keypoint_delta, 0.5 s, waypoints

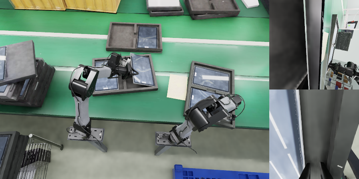R 470 934 317, 5 99 9, -26 10 -96, 17. L 23 888 597, 89 45 11, 45 -89 4, 9. Camera 963, 1 88 47, 100 -1 0

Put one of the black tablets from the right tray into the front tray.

R486519464513471563522481600 L500500500496508500504492500
